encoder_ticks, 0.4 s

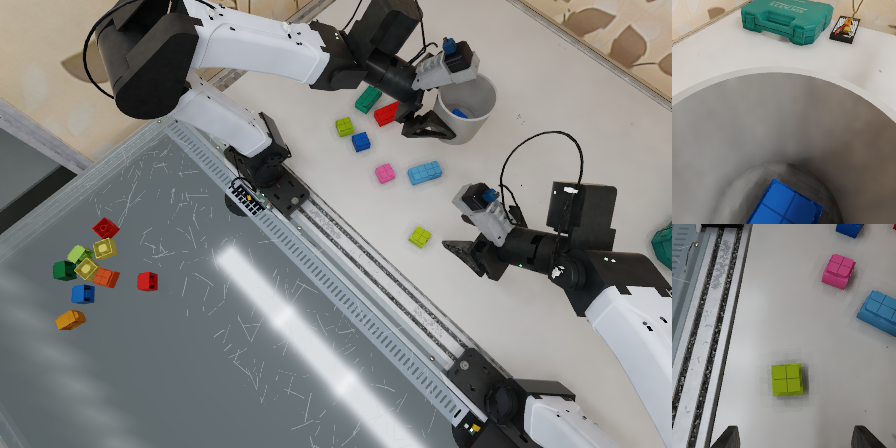R joints 41 71 40 -32 -35 -45, 140 -51 122, -11 69 -72, 99 10 -5, 58. L joints -21 67 31 6 38 18, 273 92 177, 43 -81 -40, -88 -47 1, 88. Camera -119 -24 714, 20 21 -96, 71 -71 -1
2519,2860,2508,1686,1649,1542,58,1815,2806,2398,2120,2475,2258,88

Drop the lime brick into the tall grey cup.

2527,2878,2434,1799,1640,1516,58,1815,2805,2398,2120,2475,2258,47
